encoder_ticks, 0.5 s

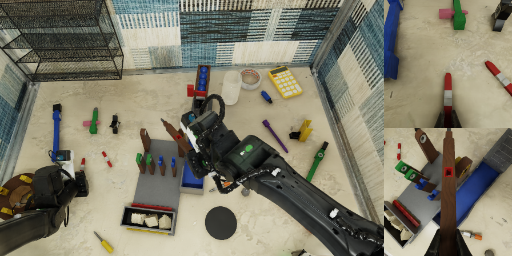R joints 39 85 74 -47 -1 11, 291 -64 186, 39 35 -85, 50 -86 -12, 18. L joints 2 84 18 23 1 1, 323 311 14, 72 0 -69, 0 -100 1, 9. Camera 19 -46 827, 49 -2 -87, -5 -100 -1
2497,3009,2886,1517,2035,2169,18,2066,3004,2252,2312,2063,2060,9

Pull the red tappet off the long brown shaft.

2497,3010,2886,1517,2035,2169,0,2065,3004,2251,2306,2064,2060,24
